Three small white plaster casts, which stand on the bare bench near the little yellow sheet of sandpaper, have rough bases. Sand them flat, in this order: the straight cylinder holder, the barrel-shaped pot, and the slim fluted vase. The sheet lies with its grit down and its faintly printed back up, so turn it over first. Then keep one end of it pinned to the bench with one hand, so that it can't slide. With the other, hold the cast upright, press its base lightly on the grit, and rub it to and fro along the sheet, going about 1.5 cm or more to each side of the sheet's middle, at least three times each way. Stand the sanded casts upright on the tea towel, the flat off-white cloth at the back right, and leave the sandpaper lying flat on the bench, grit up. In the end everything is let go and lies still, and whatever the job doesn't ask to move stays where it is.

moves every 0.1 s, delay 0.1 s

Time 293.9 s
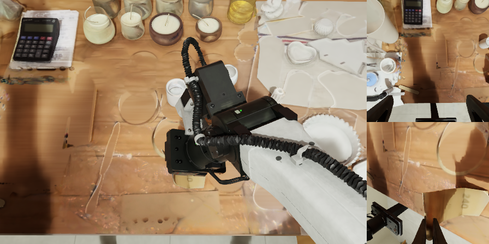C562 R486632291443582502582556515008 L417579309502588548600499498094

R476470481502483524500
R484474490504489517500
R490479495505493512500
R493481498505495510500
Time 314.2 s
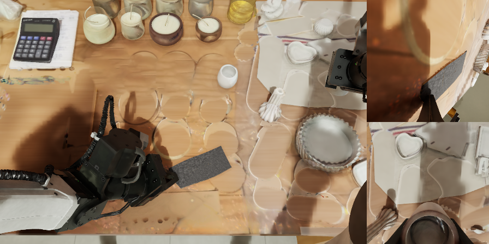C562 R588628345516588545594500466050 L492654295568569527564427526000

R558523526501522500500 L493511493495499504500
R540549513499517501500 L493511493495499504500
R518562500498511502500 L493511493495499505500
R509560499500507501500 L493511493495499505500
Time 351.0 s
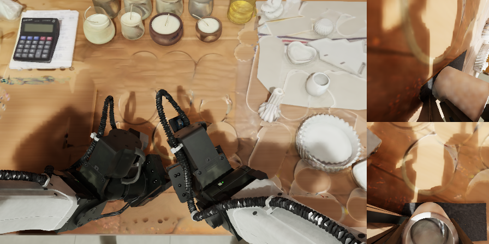C562 R503652303482586547592498539050 L492654294568569527564427526000

R544509505495499501500 L488518489493499507500
R518508492493495506500 L487519488493499507500
R496506482492492509500 L487519489493499507500
R475506473493491507500 L488518489493499507500
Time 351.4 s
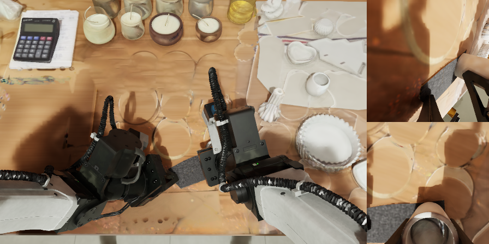C562 R512652307482586547594501535050 L492654294568569527564427526000

R463506467494493506500 L488517490493499507500
R461507466496494501500 L488518489493499507500
R468508468498498497500 L487518489493499507500
R493508480500502492500 L487519489493499507500
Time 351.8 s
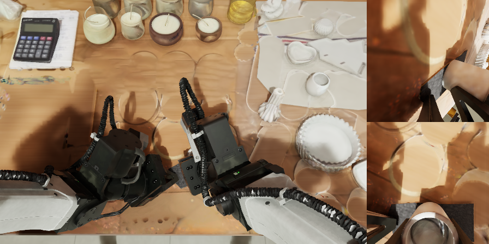C562 R499652301477586545590501545050 L492654294568569527564427526000

R512506490501504489500 L487518489493499507500
R533506502500505491500 L488518489493499507500
R545506507499503493500 L488518489493499507500
R549507509497502497500 L488518489493499507500
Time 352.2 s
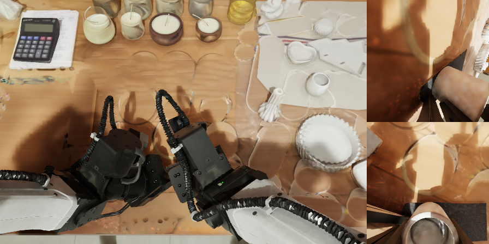C562 R501652302481586547591498541050 L492654294568569527564427526000

R543509504495499501500 L488518489493499507500
R518508491493494506500 L488518489493499507500
R497506482492492509500 L487518489493499507500
R475506473493492508500 L487518489493499507500
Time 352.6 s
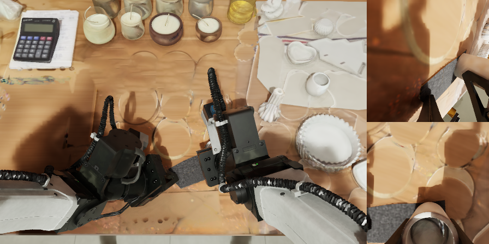C562 R512652306481586547593501536050 L492654294568568527564427526000

R463506467493493506500 L487518489493499507500
R460507465496494501500 L488518489493499507500
R468508468498498496500 L488518489493499507500
R492508479500502492500 L488518489493499507500
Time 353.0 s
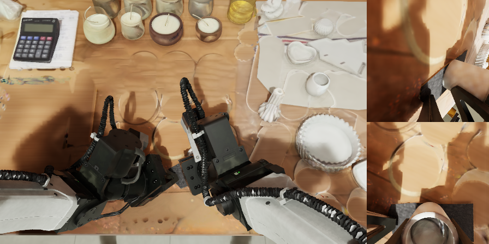C562 R498652300478586545589499545050 L492654294568568527564427526000

R513506491501505489500 L488518489493499507500
R533506502500505492500 L488518489493499507500
R545506507499503493500 L487518489493499507500
R549508509497502497500 L487518489493499507500
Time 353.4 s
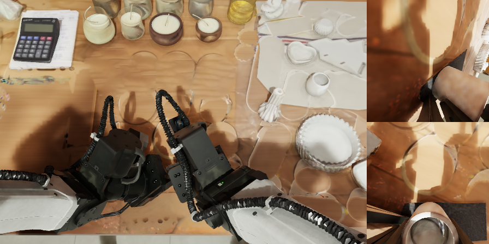C562 R504652303482586548592497539050 L492654294568568527564427526000

R542509503495498501500 L487518489493499507500
R524496494495494502500 L488518489493499507500
R510483488495492501500 L488518489493499507500
R502456487496492500500 L488518489493499507500
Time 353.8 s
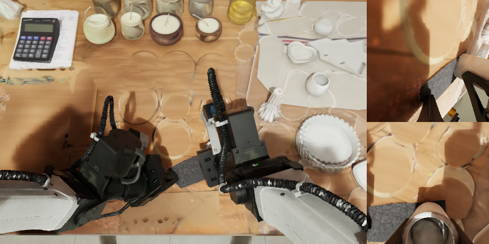C562 R513651305484588544593499537050 L492654294568568527564427526000

R500430492498494501500 L488518489493499507500
R513418504501499502500 L492512493495499505500
R529424507499504502500 L496506497497499503500
R553458510495512501500 L494509495496499504500
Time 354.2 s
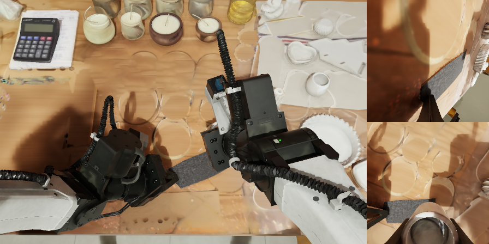C562 R517628311484586549594498534050 L492654294568568527564427526000

R563484514494515501500 L492512493495499505500
R567501521494517501500 L492512493495499505500
R566501528497516502500 L492512493495499505500
R565492537502516502500 L492512493495499505500
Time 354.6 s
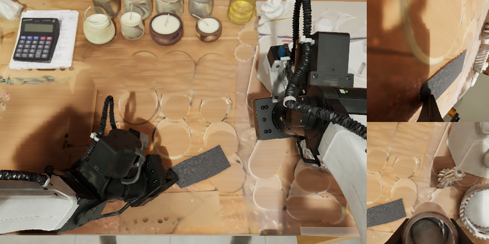C562 R545627319498590543600499505050 L492654294568568527564427526000

R566486543505517501500 L492512493495499505500
R567485547507518501500 L492512493495499505500
R569485549508519500500 L492512493495499505500
R572485549508522499500 L492512493495499505500
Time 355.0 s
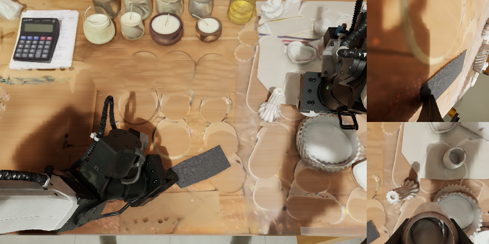C562 R568628331507591541599500483050 L492654294568568527564427526000

R574485548507523499500 L492512493495499505500
R576487548507525498500 L492512493495499505500
R577490544506526498500 L492512493495499505500
R559516530504521499500 L492512493495499505500
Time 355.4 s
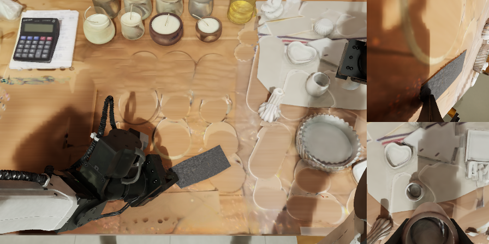C562 R591628346517589542592500462050 L492654294568568527564427526000

R541541517502516500500 L492512493495499505500
R520553505501509500500 L492512493495499505500
R510551504503505499500 L492512493495499505500
R507535503505502498500 L492512493495499505500
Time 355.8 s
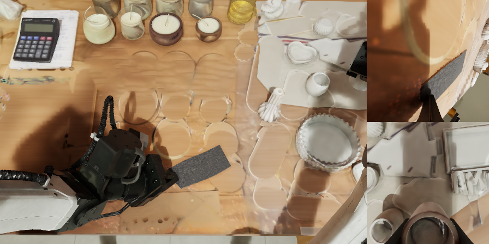C562 R599645348520591536587500451050 L492654294568568527564427526000

R508518507507501497500 L492512493495499505500
R509502509508501496500 L492512493495499505500
R508495508507501496500 L492512493495499505500
R507494504505501497500 L492512493495499505500
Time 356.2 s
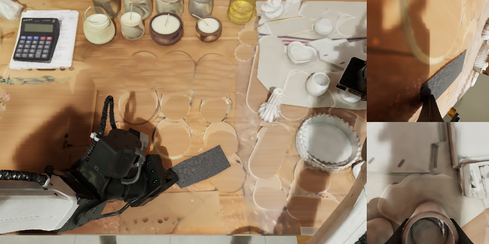C562 R600651349522590539587500450050 L492654294568568527564427526000

R505495502503501498500 L492512493495499505500
R504496500503501499500 L492512493495499505500
R504496500 L492512493495499505500
R503496500 L492512493495499505500
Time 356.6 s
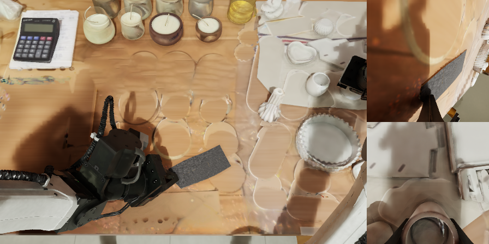C562 R600651350523589540587500450050 L492654294568568527564427526000

R503495500 L492512493495499505500
R502494501 L492512493495499505500
R501494501 L492512493495499505500
R500494500 L492512493495499505500
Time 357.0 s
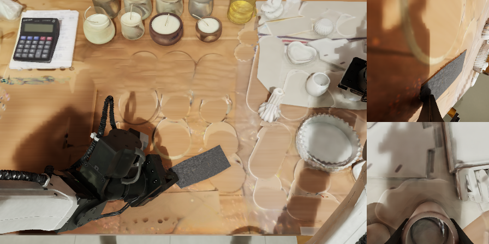C562 R601651349523589540586500449050 L492654294568568527564427526000

R499494501 L492512493495499505500
R499494501 L492512493495499505500
R500493501 L492512493495499505500
R500494501 L492512493495499505500
R500497501 L492512493495499505500
R500501501 L492512493495499505500
R500505501 L492512493495499505500
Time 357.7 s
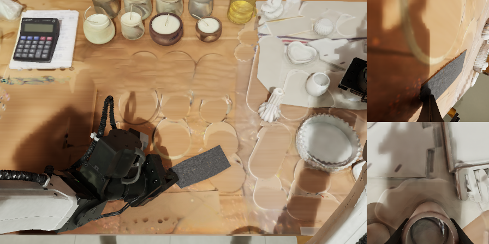C562 R601651349523589540586500449050 L492654294568568527564427526000

R500508501 L492512493495499505500
R501508501 L492512493495499505500
R501509501 L492512493495499505500
R500509500499500500520 L492512493495499505500
